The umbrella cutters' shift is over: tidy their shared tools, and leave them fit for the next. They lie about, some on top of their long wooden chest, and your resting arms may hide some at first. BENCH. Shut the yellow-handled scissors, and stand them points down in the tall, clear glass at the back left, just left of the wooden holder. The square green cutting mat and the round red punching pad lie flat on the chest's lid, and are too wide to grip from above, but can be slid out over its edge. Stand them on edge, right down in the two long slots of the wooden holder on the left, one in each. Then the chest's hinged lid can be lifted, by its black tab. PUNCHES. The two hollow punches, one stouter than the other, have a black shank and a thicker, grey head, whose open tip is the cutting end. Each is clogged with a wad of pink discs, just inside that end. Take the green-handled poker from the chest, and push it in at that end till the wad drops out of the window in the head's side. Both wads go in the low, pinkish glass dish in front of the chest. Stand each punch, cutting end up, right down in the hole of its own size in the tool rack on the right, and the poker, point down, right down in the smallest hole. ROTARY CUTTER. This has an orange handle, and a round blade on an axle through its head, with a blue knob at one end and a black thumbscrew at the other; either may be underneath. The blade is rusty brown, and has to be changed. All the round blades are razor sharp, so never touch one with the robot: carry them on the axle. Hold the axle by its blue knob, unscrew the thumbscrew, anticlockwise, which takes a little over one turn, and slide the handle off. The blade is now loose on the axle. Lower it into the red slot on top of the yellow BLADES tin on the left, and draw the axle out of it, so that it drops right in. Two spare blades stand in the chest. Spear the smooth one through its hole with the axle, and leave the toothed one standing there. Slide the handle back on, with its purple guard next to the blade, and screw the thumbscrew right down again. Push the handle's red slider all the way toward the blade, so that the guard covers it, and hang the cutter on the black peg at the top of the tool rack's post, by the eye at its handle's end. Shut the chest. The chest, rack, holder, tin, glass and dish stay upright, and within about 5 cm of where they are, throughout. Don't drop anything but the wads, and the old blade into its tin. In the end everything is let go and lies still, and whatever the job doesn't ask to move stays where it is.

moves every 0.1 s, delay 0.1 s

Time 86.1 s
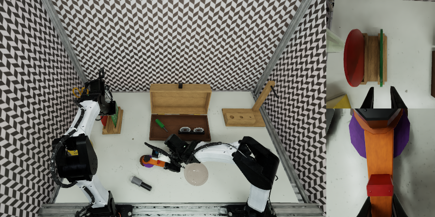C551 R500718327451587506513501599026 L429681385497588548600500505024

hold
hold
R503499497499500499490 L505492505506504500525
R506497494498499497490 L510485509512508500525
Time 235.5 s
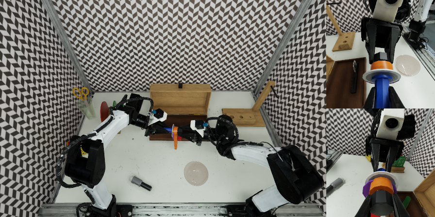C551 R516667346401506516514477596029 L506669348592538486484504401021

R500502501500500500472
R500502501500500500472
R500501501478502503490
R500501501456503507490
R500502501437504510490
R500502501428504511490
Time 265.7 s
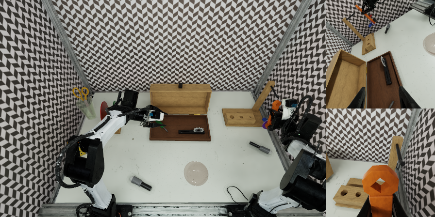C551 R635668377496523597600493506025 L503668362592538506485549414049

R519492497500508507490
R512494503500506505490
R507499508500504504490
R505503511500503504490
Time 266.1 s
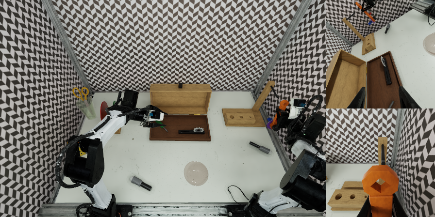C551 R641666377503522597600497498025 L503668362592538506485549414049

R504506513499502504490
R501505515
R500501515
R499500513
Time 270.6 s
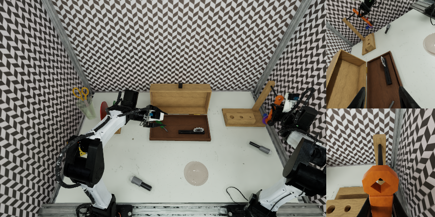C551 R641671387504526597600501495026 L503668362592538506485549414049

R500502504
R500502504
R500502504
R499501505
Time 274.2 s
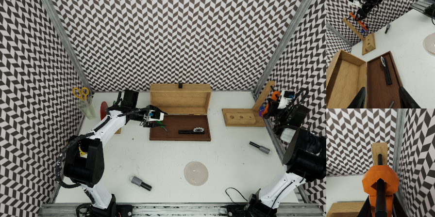C551 R642672398504511599600501496026 L503668362592538506485549414049

R499501501509500499490
R499505500507500500490
R499508499504500501490
R498508497
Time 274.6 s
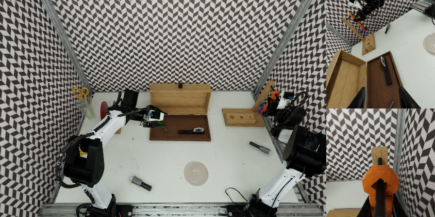C551 R642672400503504600600501497026 L503668362592538506485549414049

R497507496
R497507496
R497508496
R498508496
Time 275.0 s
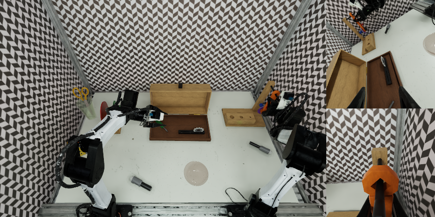C551 R642672400503502600600501497026 L503668362592538506485549414049

R498508496
R499508497
R499506498
R500503499
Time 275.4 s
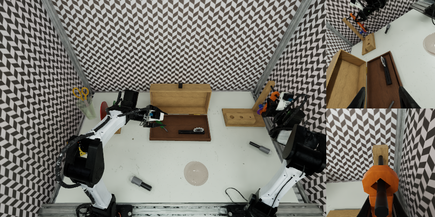C551 R642674399503503600600501497026 L503668362592538506485549414049

R500502499
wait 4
R500501500500500500526 L496512498500501508500
R500502500500500500526 L493523495500502515500
R500501500500500500522 L489531502501504524500
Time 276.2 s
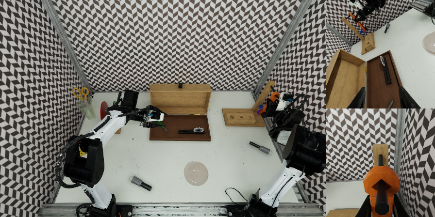C551 R642673399503502600600501497050 L502671361591542505483548414049

R500503500 L487533510503505530500
R500503499 L487535518506507536500
R500503499 L486539517506509541500
R500502495 L484541518506510544500
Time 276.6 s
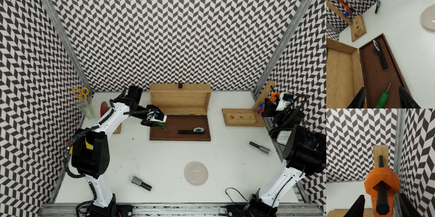C551 R641673399503502600600501497050 L500679368575566505465546418049

R501500492 L482542518506510546500
R500499487500499499500 L479542518506510546500
R499493483 L479540517505510546500
R499491476501499498500 L480538517505509545500
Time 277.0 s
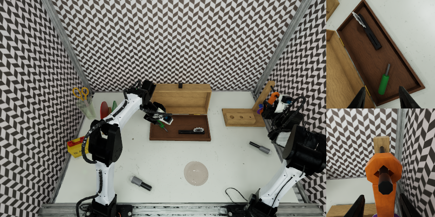C551 R640678397503506600600503497050 L498690376542590506441532426049

R499487471501498497500 L481536517505509543500
R497490468498497496500 L484532515504508538500
R496498466495496495500 L487529514504508534500
R493507466488494495500 L489523511503506527500
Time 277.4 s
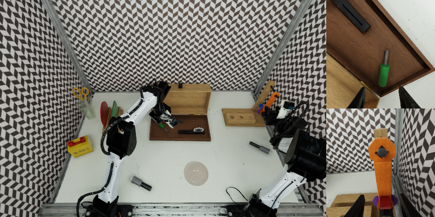C551 R640679387503509600600503497050 L498701384510599511427514433049

R491514467483492494500 L491517507502505521500
R488513471479490492500 L492510503500503515500
R486513474477488490500 L492505501500503511500
R485514475474487490500 L493503498499502508500
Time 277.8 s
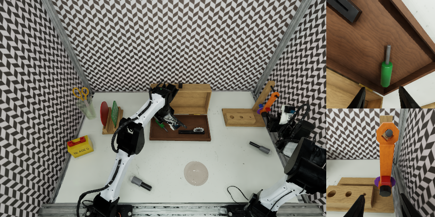C551 R639682379499523597600497502050 L498705387497599514423507436049

R486511477474486489500 L493503495498502506500
R486508475473485488500 L495503495498502505500
R483509473471484487500 L497503495498502504500
R484510470470483486500 L497503495498502504500
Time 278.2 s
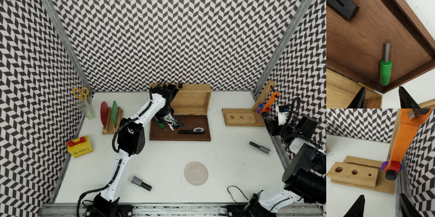C551 R635685374491547588598488516050 L497705387495599514423505436049

R484510467468482484500 L498503496498501503500
R486513465467480483500 L498503498
R487516464466478483500 L499502499
R493527461465477483500
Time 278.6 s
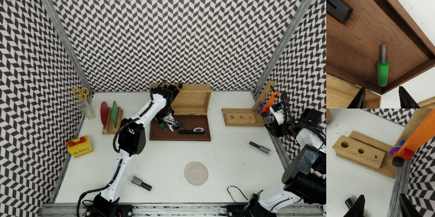C551 R634686368490572568590477538050 L497706386492599512422501437049

R496536458463477484500
R498539456462476485500
R500536458463476485500
R500531462466477487500
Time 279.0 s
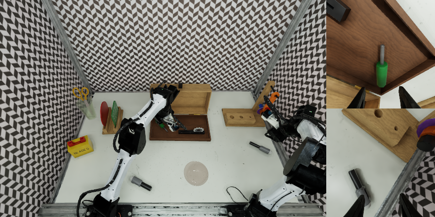C551 R634696360491590542578480560050 L497706386491599512422501437049

R499529464468478488500
R497523469473481491500
R496519473477484493500
R496510479483488496500
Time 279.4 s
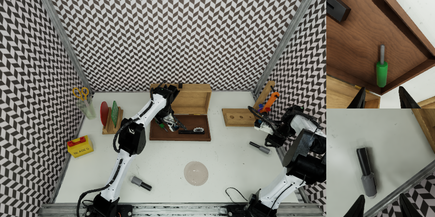C551 R634708352499599512561491579050 L497706386492599512422501437049

R496505484487492498500
R496500488491495500500
R496497491494496501500
R496496492495497502500
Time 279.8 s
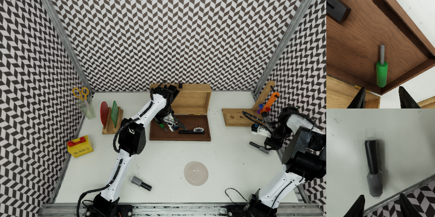C551 R635710350502600505557495582050 L497706386492599512422501437049

R496495493496497502500
R495495493496498502500
R495495493496498502500
R495496493496498502500
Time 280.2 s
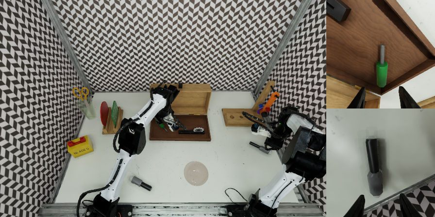C551 R634709349502600504556496583050 L497706386492599512422501437049

R496498494497498502500
R497500495497499502500
R498500497
hold
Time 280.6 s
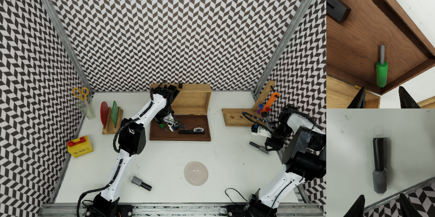C551 R634709348500600501555500584050 L497706386492599512422501437049

hold
hold
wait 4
L503503505502500499500
L506506510504501498500
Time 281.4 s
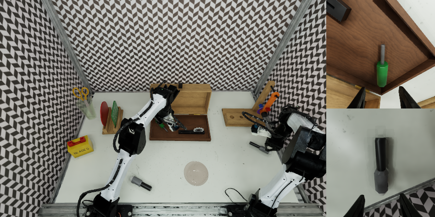C551 R633709348500600500555500584050 L497706386492599513422502437049

L504515506503501498500
L501524500
L498527496499501501500
L499514500
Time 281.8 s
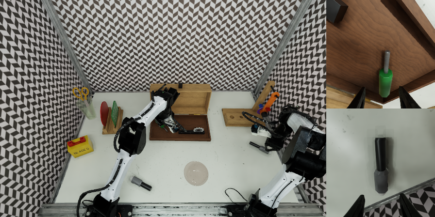C551 R633709348500600500555500584050 L496716385491599510422499437049

L501502506504500498500
L498504503502500499500
L497502501
L496502499
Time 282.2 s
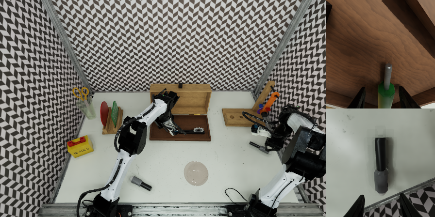C551 R633709348500600500555500584050 L497718387492599513422502437049

L495501498
L496498498
L496497497
L496497497
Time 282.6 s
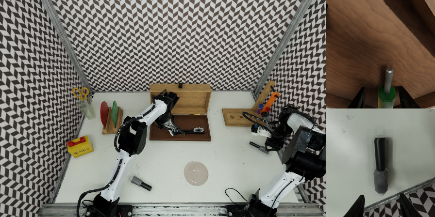C551 R633709348500600500555500584050 L497719387492599513422502437049

L495498497
L495498497
L497498498
L498498497
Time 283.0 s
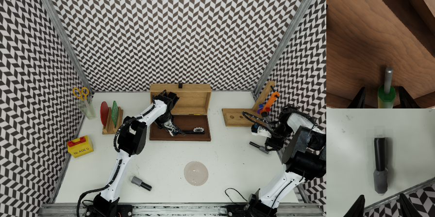C551 R633709348500600500555500584050 L497719387493599514422503438049

L498498497
L498498497
L498498498
L499498499
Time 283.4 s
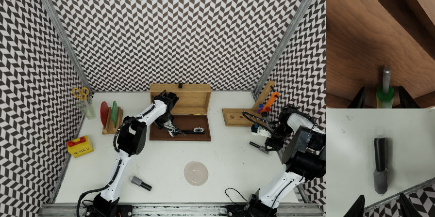C551 R633709348500600500555500584050 L497719387492599514422503438049

L499498499
L499498499
L500498501
L501498502
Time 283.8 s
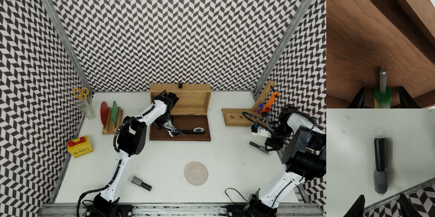C551 R633709348500600500555500584050 L497719386492599512422501438049

L501498502
L501498502500500500460
L501498502500500500460
L501498502500500500468
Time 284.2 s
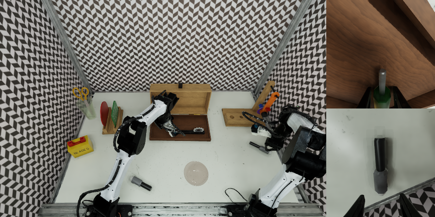C551 R633709348500600500555500584050 L497719386492599512421501438027

L501499502501500499480
L501501502500500500480
L500502502500500500480
L500502502
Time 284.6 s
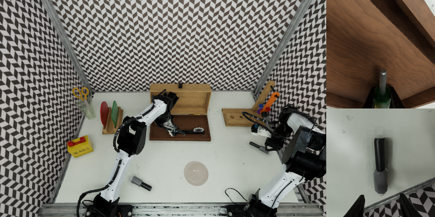C551 R633709348500600500555500584050 L497718386492599513422502438021

L500503501
L500504500
L500504500
L499504500
L500504500
L500504500
L500504500
L499505499
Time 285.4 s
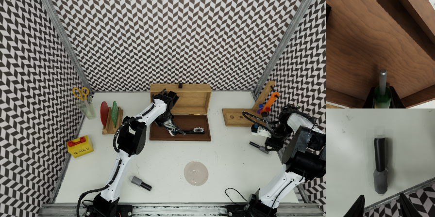C551 R633709348500600500555500584050 L497717386492599513422502438021

L499504499
L499503499
hold
hold
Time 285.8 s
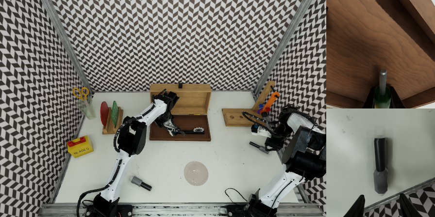C551 R633709348500600500555500584050 L497718386492599513421502438021

hold
R503504504502500498506 L496497494497500501490
R506507508504501497506 L493492488495500503490
R505515505503501498500 L494481490496500502490
R503523498 L497470495
R500528493 L502466502502500499490
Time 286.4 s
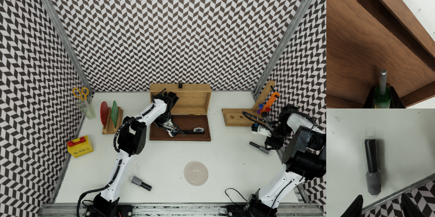C551 R635710350502600504555495584056 L496716385490599510421498438021

R499526493498501501500 L503469504503500499490
R499522495 L500483499
R499519495 L499490497
R498516494498501501500 L499496496
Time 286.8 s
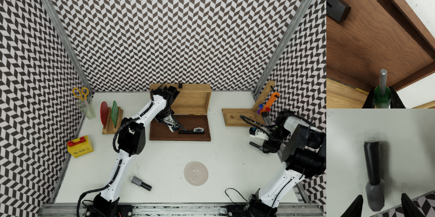C551 R634717349501600503555497584056 L497708387492599514421503438021

R498514494 L499499496
R498510494 L500498498
R498507494 L500498498
R498505494 L500498499
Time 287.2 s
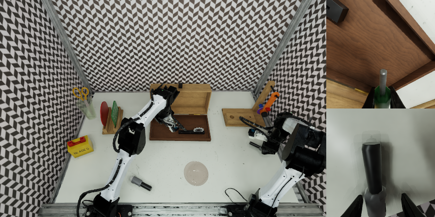C551 R634720349501600502555497584056 L497708386492599512421501438021

R498505494 L500498499
R498505493 L500498499
R498505493 L501498500
R498504494 L501498500
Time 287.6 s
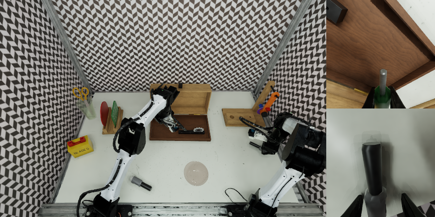C551 R634720349501600502555498584056 L497708386491599512421501438021

R499502496 L501498500
hold
hold
hold
R500500499500500500460
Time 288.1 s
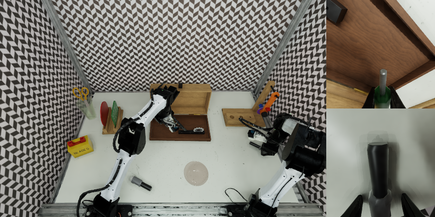C551 R634721348500600501555499583056 L496708386491599512421501438021

R500500499500500500460
R501500501501500499463
R501500500500500500475
R501500500500500500475
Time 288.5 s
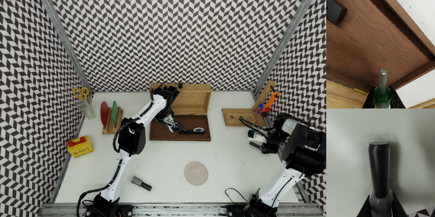C551 R634721348500600501555499583026 L496708386491599512421501438021

R501500500500500500475
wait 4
R498496495498500501490 L500495501500494495490
R495492491496500502490 L501491502500489490490
R491483490495498502490 L493480500500481485490
R486475490494496502490 L484468499499475480490
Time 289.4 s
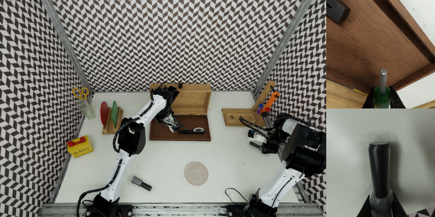C551 R633721347499600500556500583026 L497708386493599511425502434021

R475465494495490501490 L474451498500469476490
R468457500497485500490 L469441498502465473490
R452455503498478499490 L469441491501464472490
R441458500497474500490 L471445487500464471490
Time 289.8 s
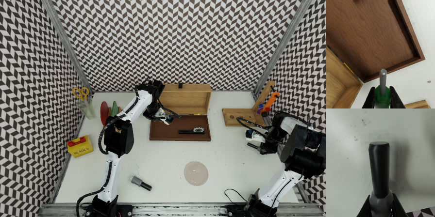C551 R626715345497600495549506587026 L485697384508599510450513415022

R435465498496472500490 L475450483498465470490
R434470499497471499490 L477453481498465469490
R435476505499471499490 L478454477497465468490
R436479512501471498490 L479454474498466467490
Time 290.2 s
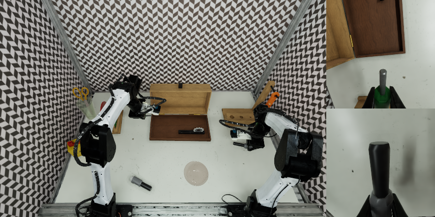C551 R605708346498600491522510597026 L472682377526595515489519402022

R436483519503471499490 L482455472499467467490
R434487522504472499490 L483457470499469467490
R432494518503473499490 L486462469499472468490
R430499512502473499490 L487466470500474470490
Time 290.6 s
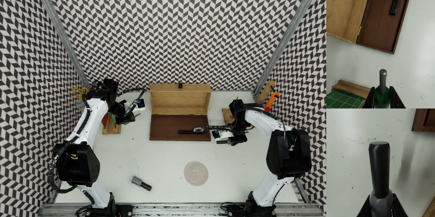C551 R583705351500600494491506599026 L462671365543586526529514405022

R429500507502474500490 L491473473500479474490
R428498505503474500490 L494477477501483478490
R428498500504475501490 L498482486502489483490
R427498496504475501490 L501487491503493487490
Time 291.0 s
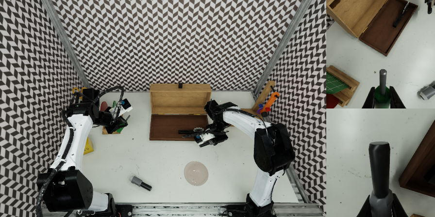C551 R558707352501600495461505592026 L455664354552576538555504416022

R428499489504476501490 L503490498503496490490
R428500486504476502490 L504492501503499493490
R431500480503477502490 L504492504504500494490
R432500477503477502490 L504493504504501495490
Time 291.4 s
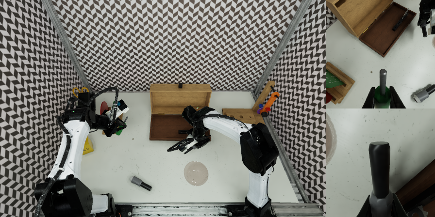C551 R535709346501600497439503579026 L455664352554574539558501419022

R435500474503478502490 L503493504504501495490
R439500471503479502490 L503493504504501496490
R445499471503481502490 L503493503503501497490
R450499473503483503490 L503495502502501498490
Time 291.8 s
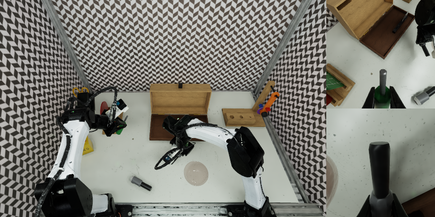C551 R517710337500600498423501564026 L456663353556572541558501418022

R457500478503486503490 L502497501
R463502482503488503490 L501498501
R472507487503491503490
R478511491502493502490
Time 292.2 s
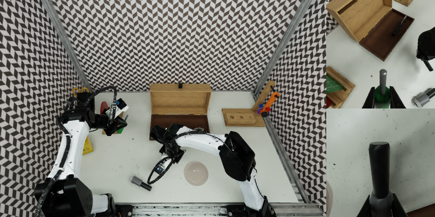C551 R506713330499600500416499554026 L456662353558571541557501418022

R486513495502495502490
R492517495501496500490
R496516495500497499490
R496513495500497499490
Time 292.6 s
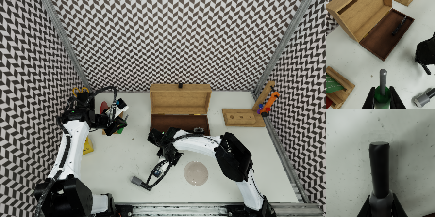C551 R505717329498600500415498553026 L456662353558571541557501418022

R495510495500497499490
R496507495500497500490
R496505495500497500490
R497504494500497499490
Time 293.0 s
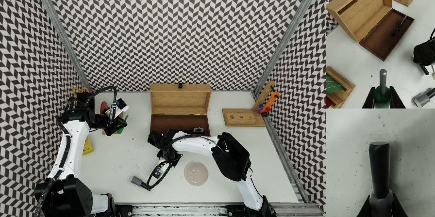C551 R505720329498600500415498553026 L456662353558571541557501418022

R496502495500497499490
R496502495500497499490
R496502495500497499490
R496501495
R496500495
